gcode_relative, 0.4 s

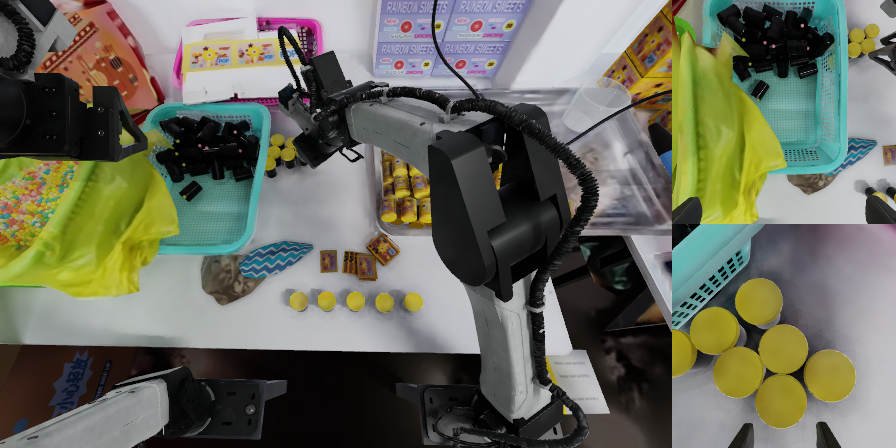R 480 76 53, 37 42 -83, 74 -67 -1, 37. L 281 278 304, 47 0 -88, 0 -100 0, 94. Camera 57 0 554, 44 2 -90, 2 -100 -2

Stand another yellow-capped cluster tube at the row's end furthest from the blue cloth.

T1 G91 G1 X6.0 Y7.3 Z-6.4 A0.0 B0.0 C0.0 S36.9
